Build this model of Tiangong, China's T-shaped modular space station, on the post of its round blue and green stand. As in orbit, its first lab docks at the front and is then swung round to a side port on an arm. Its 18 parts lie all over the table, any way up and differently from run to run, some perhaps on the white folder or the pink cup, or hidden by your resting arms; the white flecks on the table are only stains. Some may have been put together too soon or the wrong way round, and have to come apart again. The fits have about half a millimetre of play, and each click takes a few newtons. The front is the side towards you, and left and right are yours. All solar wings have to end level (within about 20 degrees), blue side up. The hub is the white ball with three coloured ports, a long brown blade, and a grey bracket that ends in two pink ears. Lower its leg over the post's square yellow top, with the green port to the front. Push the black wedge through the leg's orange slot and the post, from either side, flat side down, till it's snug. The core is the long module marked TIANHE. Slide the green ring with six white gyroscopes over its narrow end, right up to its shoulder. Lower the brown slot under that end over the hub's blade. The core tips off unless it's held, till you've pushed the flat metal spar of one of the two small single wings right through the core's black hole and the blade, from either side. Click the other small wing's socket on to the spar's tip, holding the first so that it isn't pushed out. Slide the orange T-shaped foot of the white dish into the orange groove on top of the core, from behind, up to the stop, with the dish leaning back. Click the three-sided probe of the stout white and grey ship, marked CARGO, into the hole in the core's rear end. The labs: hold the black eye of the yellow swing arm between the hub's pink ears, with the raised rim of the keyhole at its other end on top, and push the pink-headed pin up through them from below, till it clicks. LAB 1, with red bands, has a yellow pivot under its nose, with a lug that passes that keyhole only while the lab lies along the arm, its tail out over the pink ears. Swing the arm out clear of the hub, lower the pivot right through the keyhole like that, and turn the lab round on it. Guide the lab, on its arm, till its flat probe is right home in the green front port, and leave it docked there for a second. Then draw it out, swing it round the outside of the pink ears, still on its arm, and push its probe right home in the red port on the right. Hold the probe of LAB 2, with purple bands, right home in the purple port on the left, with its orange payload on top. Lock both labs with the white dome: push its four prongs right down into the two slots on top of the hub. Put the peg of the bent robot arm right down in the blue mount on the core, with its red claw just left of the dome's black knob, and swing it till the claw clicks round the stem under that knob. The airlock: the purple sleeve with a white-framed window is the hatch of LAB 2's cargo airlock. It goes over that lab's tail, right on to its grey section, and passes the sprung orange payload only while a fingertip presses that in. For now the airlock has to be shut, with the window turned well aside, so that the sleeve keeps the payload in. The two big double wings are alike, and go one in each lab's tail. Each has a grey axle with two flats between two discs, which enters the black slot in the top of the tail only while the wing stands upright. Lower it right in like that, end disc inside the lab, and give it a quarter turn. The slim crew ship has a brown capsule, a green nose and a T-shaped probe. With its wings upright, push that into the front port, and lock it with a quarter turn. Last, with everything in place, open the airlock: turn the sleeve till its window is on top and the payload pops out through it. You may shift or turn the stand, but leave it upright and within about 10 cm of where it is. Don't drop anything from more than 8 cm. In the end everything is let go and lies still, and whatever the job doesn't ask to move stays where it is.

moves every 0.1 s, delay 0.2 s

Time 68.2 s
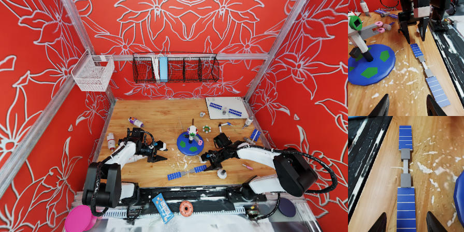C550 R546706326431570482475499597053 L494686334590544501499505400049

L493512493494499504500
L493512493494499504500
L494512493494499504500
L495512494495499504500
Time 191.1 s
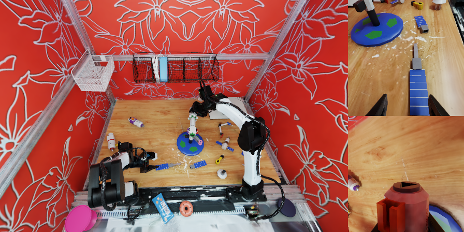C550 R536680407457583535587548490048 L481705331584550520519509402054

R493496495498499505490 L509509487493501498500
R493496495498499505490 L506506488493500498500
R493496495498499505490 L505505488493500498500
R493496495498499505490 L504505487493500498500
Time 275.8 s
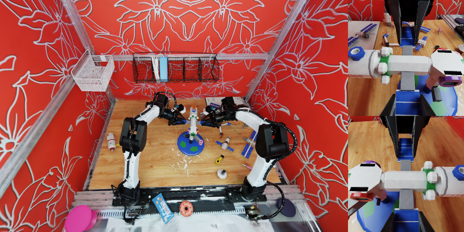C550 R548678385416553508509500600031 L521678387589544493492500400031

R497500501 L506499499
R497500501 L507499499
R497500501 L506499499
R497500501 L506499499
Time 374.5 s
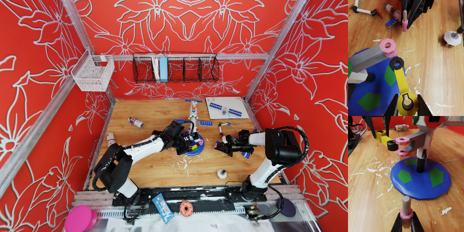C550 R568701354406530513514499599013 L529688345569571511518498402025

L505494506502498497490
L504495505501498498490
L503496504
L502496504
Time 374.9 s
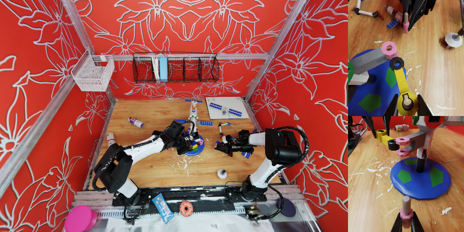C550 R568701354406530513514499599013 L530687346569571512519498402025

L502495504
L502495503
L502496503
L502496503
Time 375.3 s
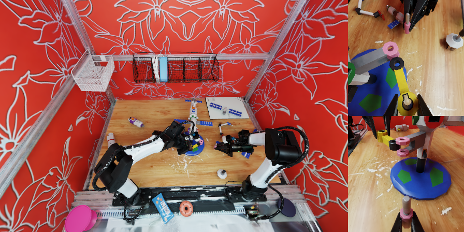C550 R568701354406530513514499599013 L530687346570571513520498402025

L502496503
L502496502
L502496502
L502496502
L502496502
L501497502
L501497502
L501497502
L501497502
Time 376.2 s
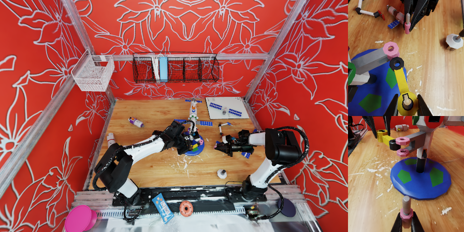C550 R568701354406530513514499599013 L530687346569571513520498402025

L501497502
L501497502
L501497502
L501497502
L501498502
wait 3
L503500500501501499490
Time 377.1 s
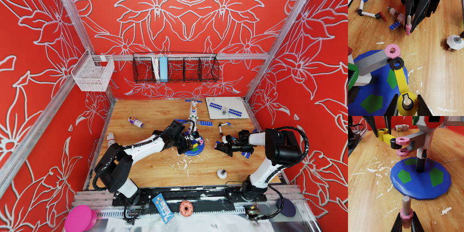C550 R568701354406530513514499599013 L530687347570570514521498402025

L506501502502502498490
L508501504
L509501504
L507500502
L507500501
L508500501499503500490
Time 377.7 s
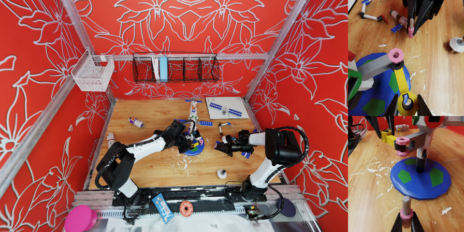C550 R568701354406530513514499599013 L532687348571569515521500402025

L506500500
L504500498
L501501495
L501501495
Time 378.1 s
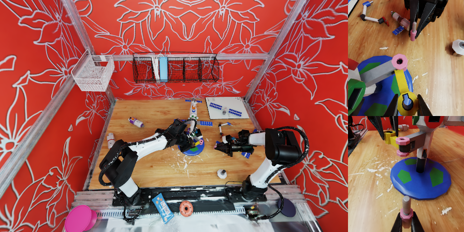C550 R568701354406530513514499599013 L534687350571569515521500402025

L501501495
L501500495
L501501495
L501501495
L501500495
L501500495
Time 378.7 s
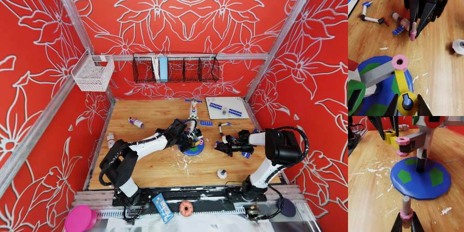C550 R568701354406530513514499599013 L534687350571569515520501402025

L500501495
L500501496
L500501498
hold
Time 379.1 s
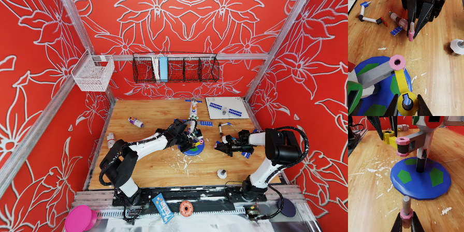C550 R568701354406530513514499599013 L534687349571569513519500402025

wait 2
R491502503501497499490
R483504506502495498490
R475508509502494497490
R473511512502496496490
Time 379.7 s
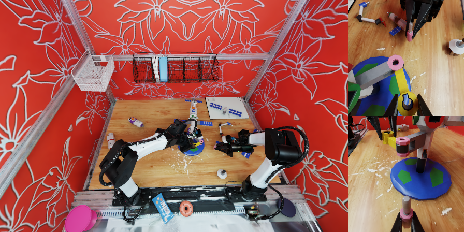C550 R567701354405530512512499599013 L534687349571569513518499402025

R475514514501499496490
R476515515500502496490
R477512516500505497490
R477510516501506498490
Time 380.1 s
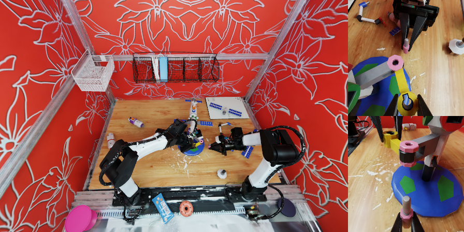C550 R558702355405532506505497600013 L534687349571569512518499402025

R479506514501507500490
R481503514501507501490
R485501513501507501490
R488499511502506501490
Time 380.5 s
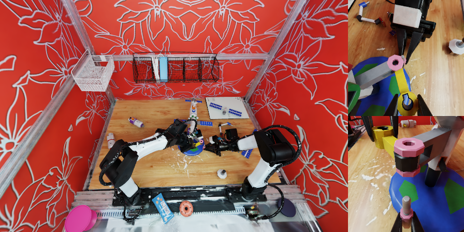C550 R551705355406533507507500600013 L534687349571569512518499402025

R490497508502505501490
R491497505502503502490
R491497504502503502490
R491497503502502502490
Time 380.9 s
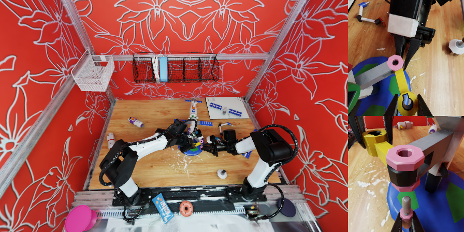C550 R547705355406532510511502599013 L534687349571569512518499402025

R491498502502502501490
R494498504502502501490
R496499505503502500490
R498500506503502500490
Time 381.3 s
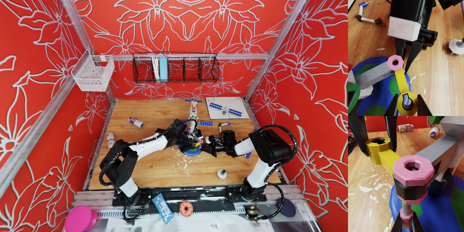C550 R545704354405530510511503599013 L534687349571569512518499402025

R498500506503502500490
R498501505503502500490
R498501505503502499490
R499501504503501499490
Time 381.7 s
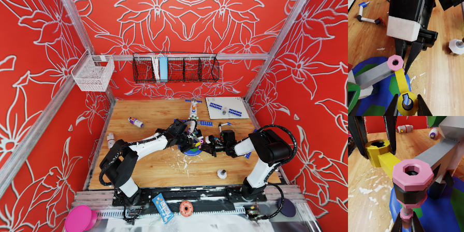C550 R545704355405530510512503599013 L534687349571569512518499402025

R499499504
R500499503
R500499502
hold
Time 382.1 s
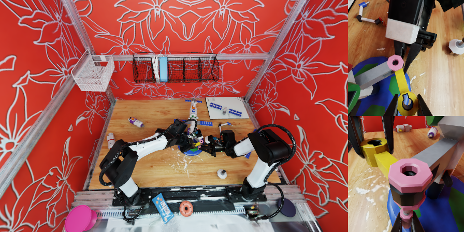C550 R544704355405530512513502599013 L534687349571569512518499402025

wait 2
R500499502
R500498503501498500490
R500497503
R500497501
R501498498
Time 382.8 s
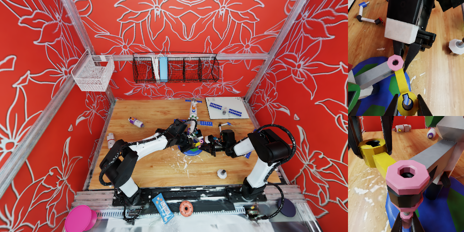C550 R544704356405530512513500599013 L534687349571569512518499402025

R501497497
R501495498
R501494499499499502490
R501493499
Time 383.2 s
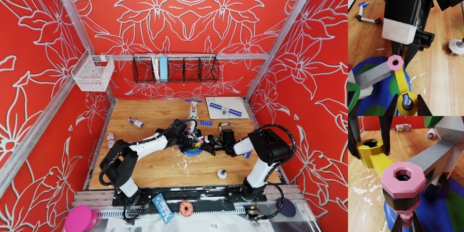C550 R544704356406531511512500599013 L534687349571569512518499402025

R501492500
R500492499
R500492499
R500493499
R500494499
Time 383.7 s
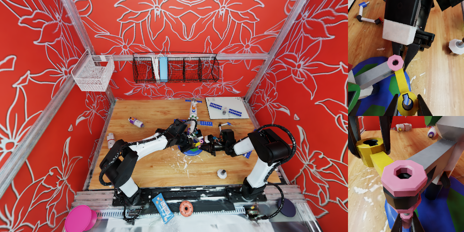C550 R544704356406531511512501599013 L534687349571569512518499402025

R500496500
hold
hold
hold
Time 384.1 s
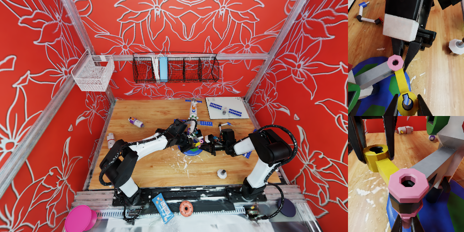C550 R544703356405529510510500599013 L534687349571569512518499402025

hold
R500497500
R500494500
R500494500
R500491501
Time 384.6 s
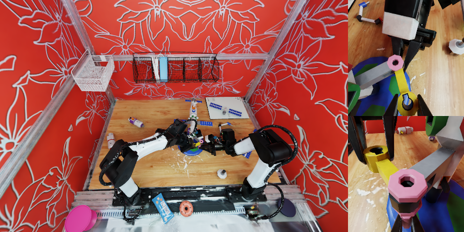C550 R544703356405529510510501599013 L534687349571569512518499402025

R499489502
R498489502
R498489502502500499490
R498489502
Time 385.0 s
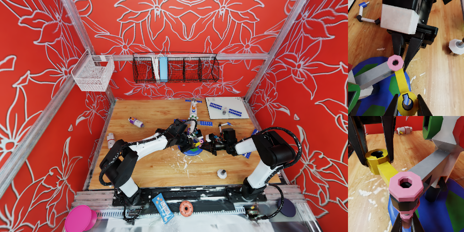C550 R545701356405530510512503599013 L534687349571569513518499402025

R498489503503500500490
R500500500500500500490
R500500500500500500490
hold
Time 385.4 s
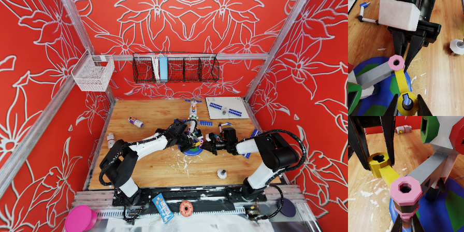C550 R545700355406532511513505599013 L534687349571569513518500402025

hold
R498502499
R499504499
R499506499
R499508500
R499510499
R499512499
R500513499
R500515499
